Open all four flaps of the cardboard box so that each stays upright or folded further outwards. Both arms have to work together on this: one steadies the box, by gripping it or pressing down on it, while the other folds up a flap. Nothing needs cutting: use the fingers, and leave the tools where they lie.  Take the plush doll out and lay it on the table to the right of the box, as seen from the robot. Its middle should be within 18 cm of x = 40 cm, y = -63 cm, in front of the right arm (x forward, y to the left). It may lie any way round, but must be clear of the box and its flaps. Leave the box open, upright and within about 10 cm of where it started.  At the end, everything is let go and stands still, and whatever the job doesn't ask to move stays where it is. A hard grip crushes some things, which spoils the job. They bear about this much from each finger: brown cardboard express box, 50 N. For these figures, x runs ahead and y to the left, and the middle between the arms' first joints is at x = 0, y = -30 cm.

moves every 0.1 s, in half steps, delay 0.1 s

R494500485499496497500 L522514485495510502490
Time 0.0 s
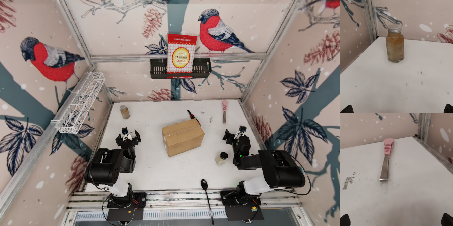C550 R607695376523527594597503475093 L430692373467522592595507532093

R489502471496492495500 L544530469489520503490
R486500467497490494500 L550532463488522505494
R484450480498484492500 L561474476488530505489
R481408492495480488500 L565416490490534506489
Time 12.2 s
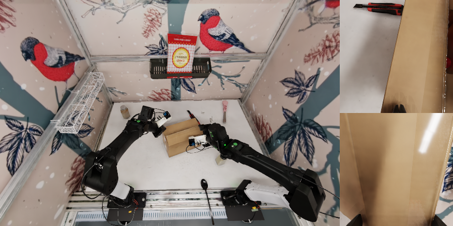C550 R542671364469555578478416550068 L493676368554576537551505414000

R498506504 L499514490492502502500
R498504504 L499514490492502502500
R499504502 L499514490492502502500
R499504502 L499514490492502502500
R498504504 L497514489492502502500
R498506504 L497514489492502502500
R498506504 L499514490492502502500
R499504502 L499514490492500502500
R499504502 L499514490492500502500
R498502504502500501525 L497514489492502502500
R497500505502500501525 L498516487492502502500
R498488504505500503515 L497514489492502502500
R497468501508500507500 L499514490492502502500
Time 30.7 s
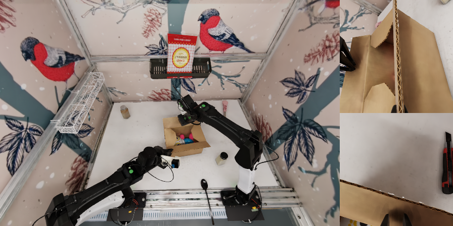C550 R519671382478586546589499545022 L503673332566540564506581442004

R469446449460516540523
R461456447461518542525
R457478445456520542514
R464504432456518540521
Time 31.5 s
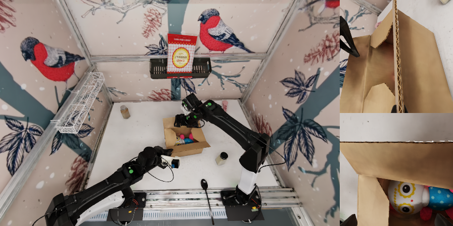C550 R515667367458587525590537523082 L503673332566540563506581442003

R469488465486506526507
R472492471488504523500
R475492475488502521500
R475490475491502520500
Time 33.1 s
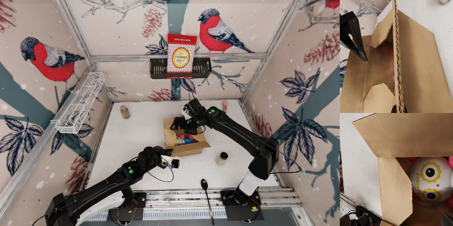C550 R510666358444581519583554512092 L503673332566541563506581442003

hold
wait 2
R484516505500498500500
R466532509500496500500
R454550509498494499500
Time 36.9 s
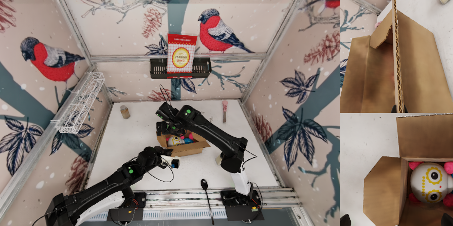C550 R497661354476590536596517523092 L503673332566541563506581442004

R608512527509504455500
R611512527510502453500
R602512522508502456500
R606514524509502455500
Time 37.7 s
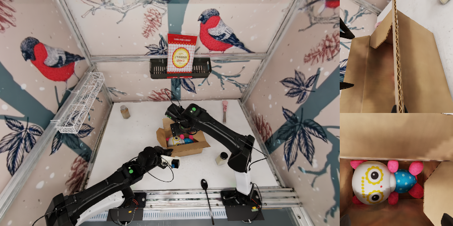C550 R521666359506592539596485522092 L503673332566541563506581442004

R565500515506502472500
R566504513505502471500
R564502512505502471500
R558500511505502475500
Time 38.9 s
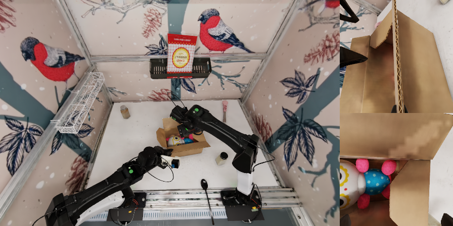C550 R532668361520589541593469522092 L503673332566541563506581442004

R530494507503502486500
R530494507503502486500
R527496505502502488500
R520498502500502491500
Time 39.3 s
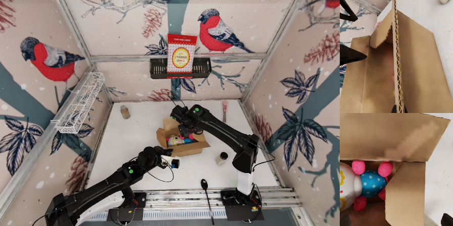C550 R534667362522588543592466521092 L503673332566541563506581442004

R513500498499500493500
R505500498
hold
hold
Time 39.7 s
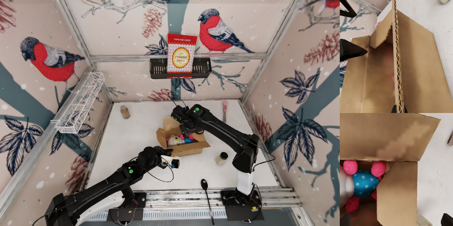C550 R536667362526586543591463520092 L503673332566541563506581442004

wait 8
R493520512
R491542525499502502500
R501562528
R511580526
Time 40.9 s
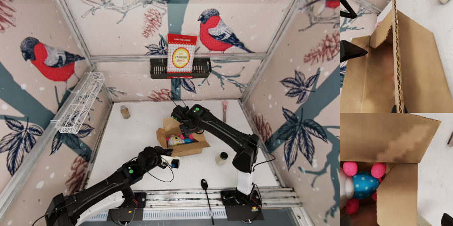C550 R536668364526586543591463520092 L503673332566541563506581442004

R521574516497502501500
R526550510
R531516506506500510500
R538496502508500511500
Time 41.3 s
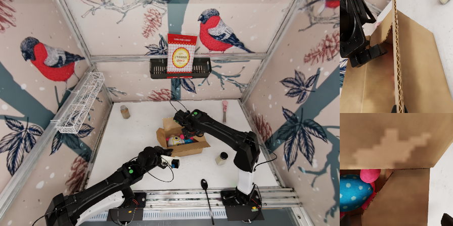C550 R542680365530587540589460520092 L503673332566541563506581442004

R530482498504498514500
R523480492501498514500
R516476491498498517500
R518472487496500520500
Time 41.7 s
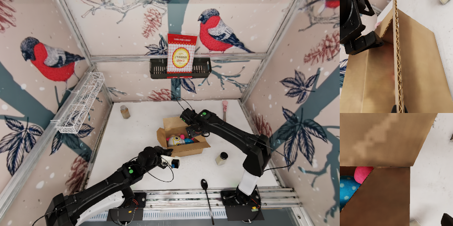C550 R546677365524587543592465519092 L503673332566541563506581442004

R519466490492500532500
R518462492489500542500
R532466495488498543500
R540472497489494542500
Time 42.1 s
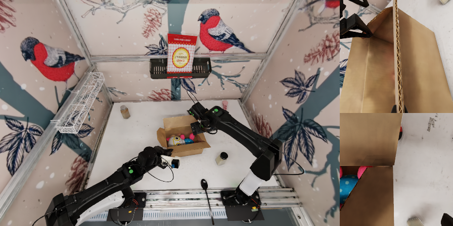C550 R551670366512590541597480516092 L503673332566541563506581442004

R551490498490492531500
R556502501492490523500
R534510500494488515500
R531520510496488511500
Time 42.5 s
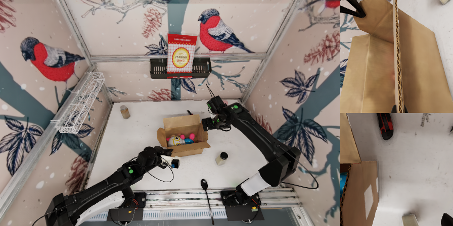C550 R563667366501593537599493514092 L503673332566541563506581442004

R532526520500488509500
R515506501500472509500
R494482481501458507500
R467456473502444508500
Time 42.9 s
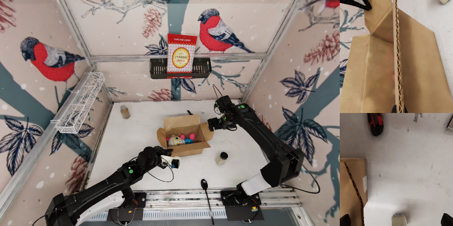C550 R570670367499594534598494519092 L503673332566541563506581442004

R455444473501440507500
R448450487499438506500
R442466493497436505500
R438494496492436502495
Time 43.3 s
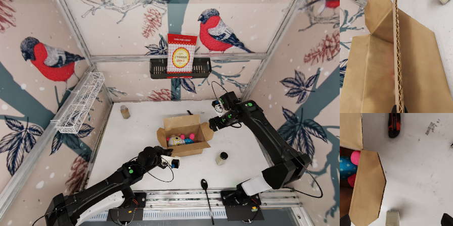C550 R567660366489593536590494543092 L503673332566541563506581442004

R437512495488434500495
R436514492490434501495
R436512488492436502500
R437510486494436503495
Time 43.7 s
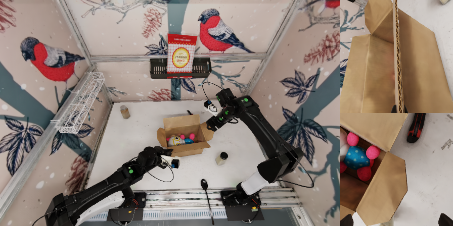C550 R560660366482594529574494567087 L503673332566541563506581442004

R438510484493436505500
R438512484493436505495
R439514483493436505500
R438516480491436504500
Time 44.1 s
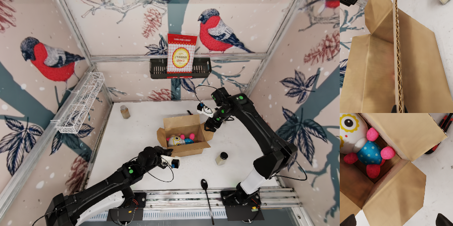C550 R553660365477595522552493585081 L503673332566541563506581442004

R440516481491436504500
R440520485491438504495
R440526485490438506495
R439542487488440505500
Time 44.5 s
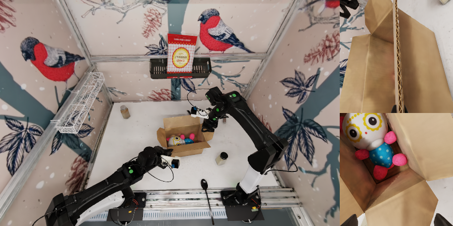C550 R545662364473595513526494596077 L503673332566541563506581442004

R439550487488446505500
R442552489490454506500
R456536489492466507500
R462532491492472510500
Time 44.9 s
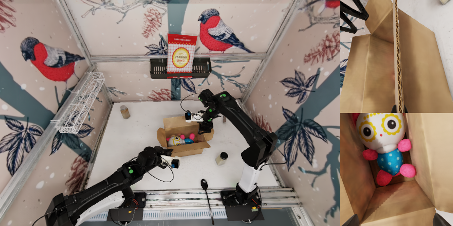C550 R539668364473596504502496600075 L503673332566541563506581442004

R466534488491476509500
R464538487489478508500
R465542485488478505500
R467542484488480505500
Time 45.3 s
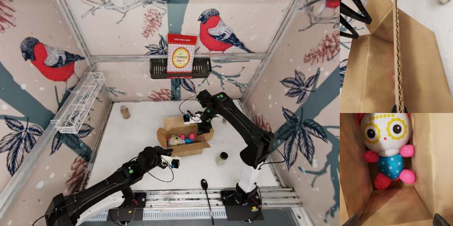C550 R537669364472596503493495600075 L503673332566541563506581442004

R470540484488482505500
R472538485487484507500
R469538485487484507500
R472534485487488507500
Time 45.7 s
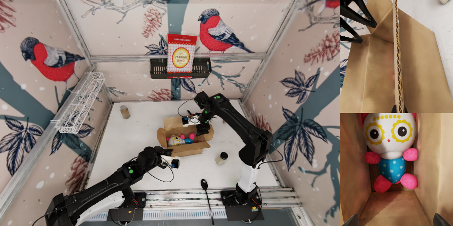C550 R535672363473596501486495599075 L503673332566541563506581442004

R475530484487490507500
R479526484487492507500
R481522485487494507500
R481522485487496507500
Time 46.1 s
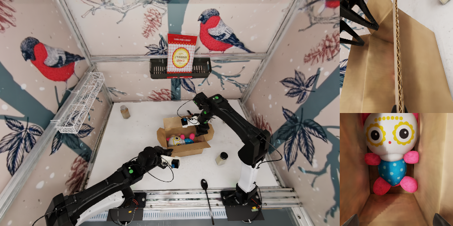C550 R534673363472596500483495598075 L503673332566541563506581442004

R481522485487496507500
R484520487488496505500
R487512491494498503500
R494504494
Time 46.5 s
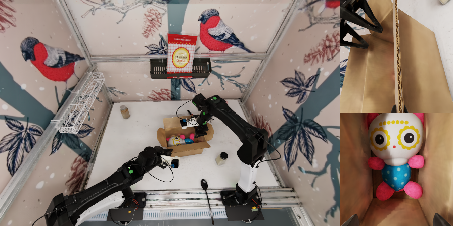C550 R532676362471595495482499598075 L503673332566541563506581442004

R497500496
hold
R503496499
R503494499
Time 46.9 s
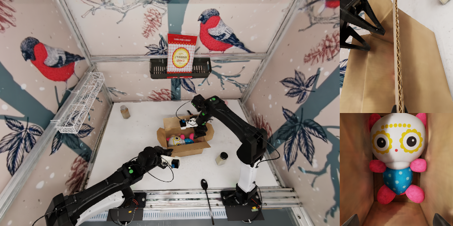C550 R531677362470595494481500598075 L503673332566541563506581442004

R503494499
R502494501
R502494501
R502494501
R502494501
R502494501
R492516511
R484538521
R479560522
R478580520
R481588514
R483590514
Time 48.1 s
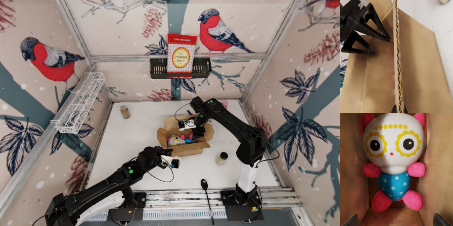C550 R529683363469595495481499598075 L503673332566541563506581442004

R487580511
R488574509
R491572509
R492570510
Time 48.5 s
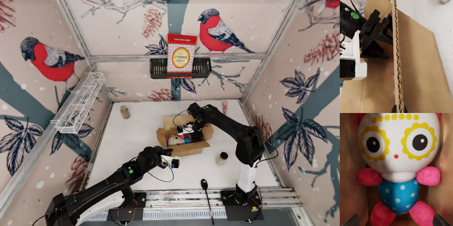C550 R528693361470595493481501598075 L503673332566541564506581442004

R493552508
R493546508
R494544506
R497548501
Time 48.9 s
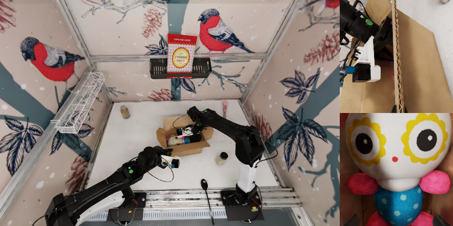C550 R527700362469595495481499598075 L503673332565541564506581442004

R500538500
R499534502
R499534502
R501538498
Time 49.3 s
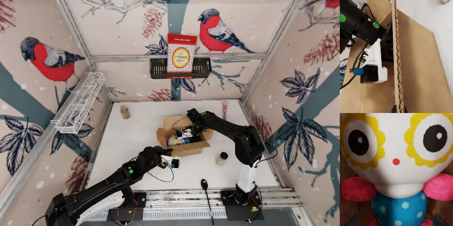C550 R527703361468595495481498598075 L503673332565541564506581442004

R501538498
R501538498
R501536498
R502532496496500495500
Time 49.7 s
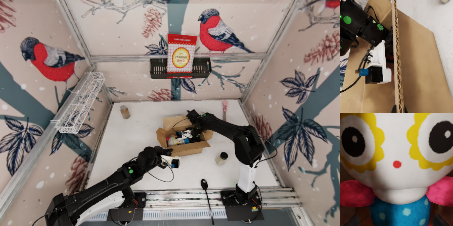C550 R527706361468595496481498598075 L503673332566541564506581442004

R504528497496500495500
R504526497496500495500
R504526497496500495500
R504526497496500495500
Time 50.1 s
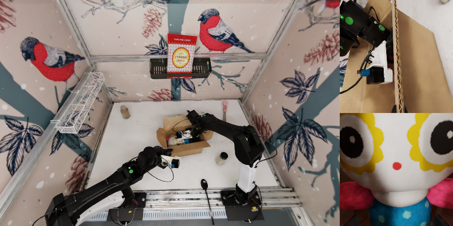C550 R527706361468595496481497598075 L503673332566541564506581442004

R504524497496500495500
R504516497
R504506497
hold
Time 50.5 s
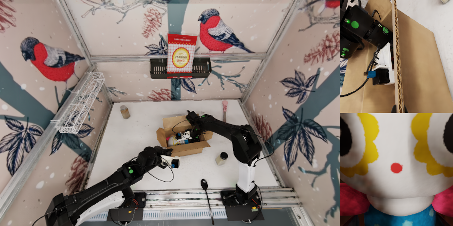C550 R527709361469595495481500598075 L503673332566541564506581442004

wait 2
R502500501500500500494
R503500499500500500494
R501500498500500500488
R500498500500500500488
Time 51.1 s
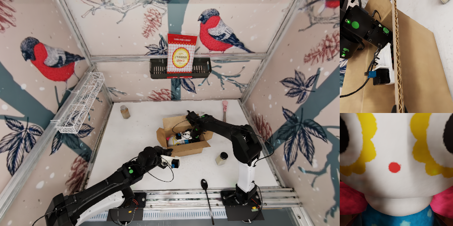C550 R527710361470595495481499598068 L503673332566541564506581442004

R500498500500500500488
R500498500500500500488
R500498500500500500488
R499498502500500500494
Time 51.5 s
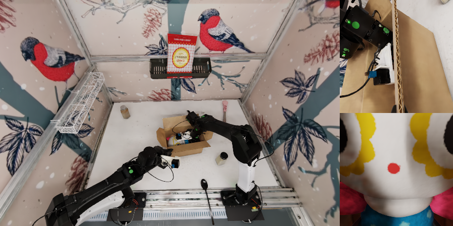C550 R527710361470595495481499598059 L503673332566541564506581442004

R499498502500500500494
R500496500500500500494
R503484495500500500504
R506470489
R508450486
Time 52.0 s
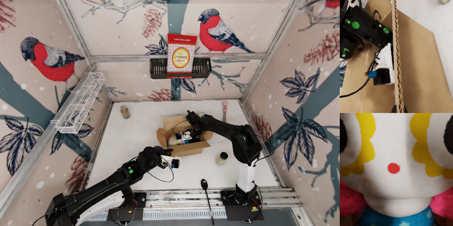C550 R527710361470595494481500598059 L503673332566541563506581442004

R510430485
R509406484
R506390485 L495502504
R504384484 L495502504
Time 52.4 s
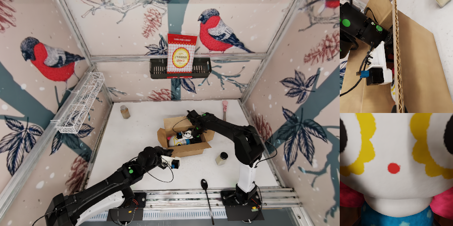C550 R529704360472596494481500598059 L503673331567541562505581441004

R505388482 L495502504
R505392482 L495502504
R506394481 L494502506
R501388485502500505500 L495502504
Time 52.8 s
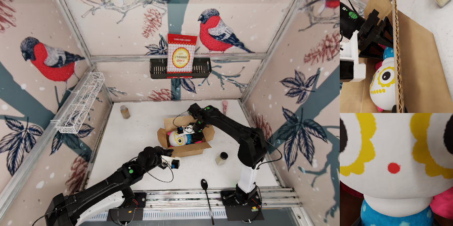C550 R529689360471596495481499598059 L503673331567541562505581441004

R500382488506500510500 L495502504
R496372495514500517500 L495502504
R493366501521498520500 L495502504
R494356506527498526500
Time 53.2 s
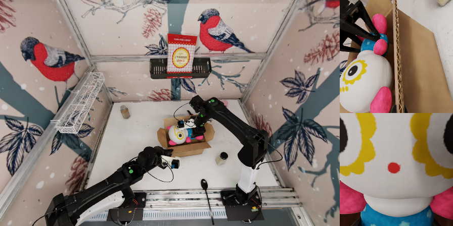C550 R528674361469595499482495598059 L503673331567541562505581442004

R496346507529498530500
R499384502522498526500
R498424495513498518500
R502462492505498512500
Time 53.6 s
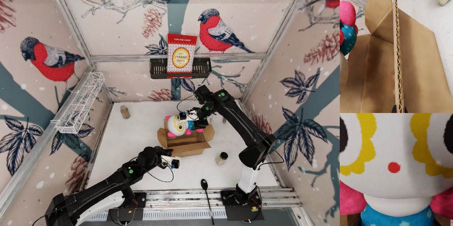C550 R527657363460591510482482597059 L503673331567541563505581442004

R499472497504498509500
R497472501506498510500
R496470503508498511500
R496474503508498511500
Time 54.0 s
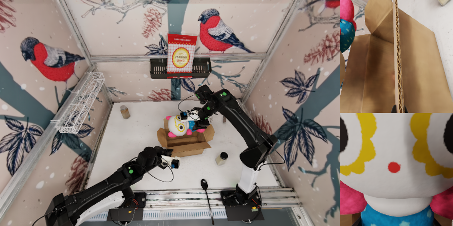C550 R527656362460591509482483597059 L503673331567540563506581442004

R496476503507498508500
R496480503508498507500
R496488503504500505500
R497496501
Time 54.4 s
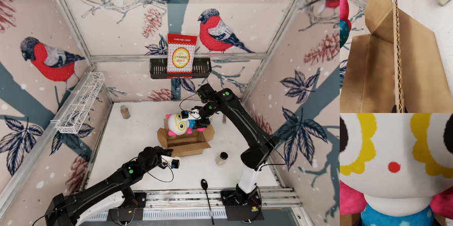C550 R527653362456589511482480596059 L503673331567540563506581442004

hold
R499504502
R500504500
R500506500
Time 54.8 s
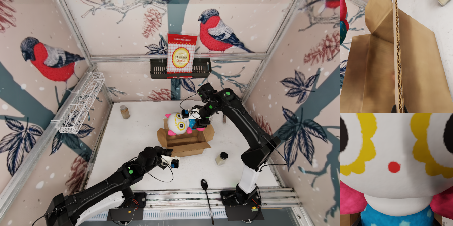C550 R527652362455589512482478596059 L503673331567540563505581442004

R500504500
R500504500
R500504500
R500504500
R500504500
R531504506499508497500 L500500500500500500540
R560504512499516497500 L500500500500500500540
R586502518499522497500 L502492501501500498540
R564492512503516499500 L506480501503502495532
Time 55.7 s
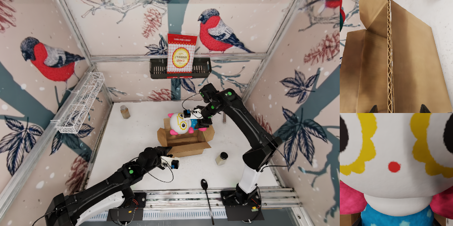C550 R532654363457589512487481597059 L502676331564543563504580441047

R561490509504514500500 L508480502504502493523
R565498506503514499500 L508480502504502493507
R581504506501518498500 L509480500504502493500
R564500508503512499500 L509480500503502495500
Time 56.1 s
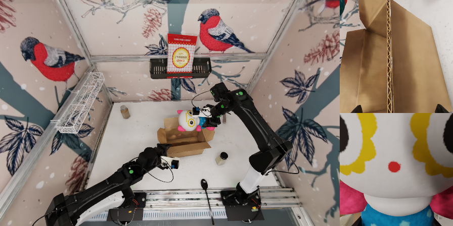C550 R544653365459589517498481598059 L502676332564543563504580441074

R561498506504512500500 L507482499503502495500
R563500505503512499500 L507482499503502495500
R579502505500516500500 L507484499
R561500506502510501500 L505486498
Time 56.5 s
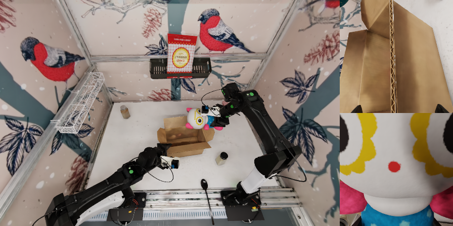C550 R556653367461589522508480598059 L502675332565542564505581441074

R558500502500510500500 L503490499
R562502500500510500500
R577504501500514500500
R560504499498510499500
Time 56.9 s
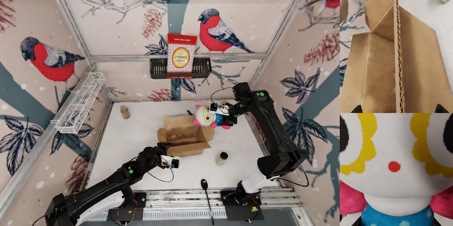C550 R568653369463589527518479596059 L503673332565541564506581442074

R556502498498510499500 L484504487
R560504499497510501500 L467506473
R577504501497514501500 L453514461
R560504499497510501500 L459536466493500508500
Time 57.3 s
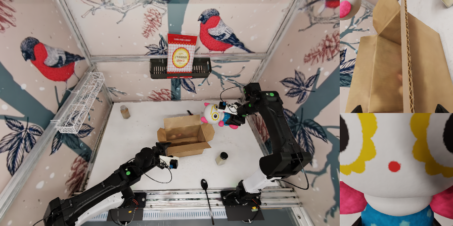C550 R579653371466589531528478594059 L501668330567535565510583445074

R553508504497510501500 L461552467488500514500
R554514509497512501500 L459552466486500517500
R561518513496514503500 L456544464486500517500
R567540519493518501500 L450528459487500516500
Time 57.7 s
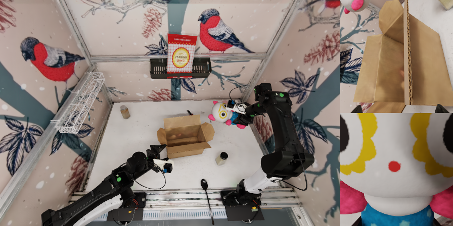C550 R590653372470589534537478590059 L495666326568533566511584447074

R558562523487516502500 L448516458488500514500
R539562521487510502500 L459514466488498514500
R529576523486508501500 L479506480491498513500
R520584522486508501500 L498508495490498515500
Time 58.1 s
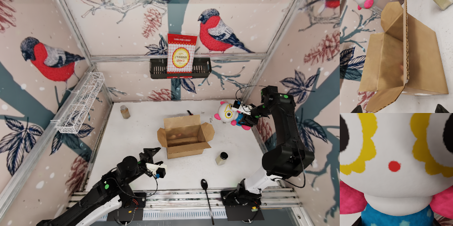C550 R599659374472590534545481587059 L489663320569533565511584446074

R516586520484510500500 L503504506491496513500
R516594520482512499500 L501508510492496511500
R515598518483514498500 L498512508494496511500
R513602514483514498500 L495514504495496509500
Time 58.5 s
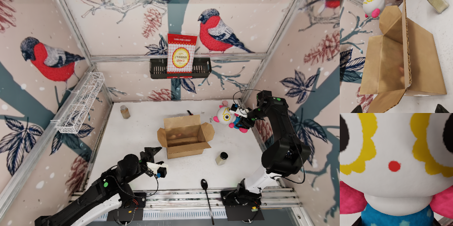C550 R601670375472591529549488586059 L490660320569536563508583444074

R510604508483514498500 L495514504495496509500
R508604502485514499500 L495516504495496509500
R506606497483514498500 L494518506495496509500
R504578500489510496500 L495520504495496509500
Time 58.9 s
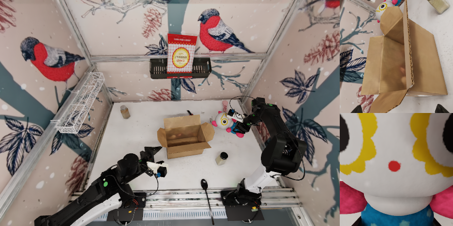C550 R602685375473593524555494583059 L490659320569536563508583444074

R503576499489508496500 L495520504495496509500
R501576498490506497500 L495520504495496509500
R499582490488506498500 L493518505495494509500
R499574490489504496500 L494516503496496507500
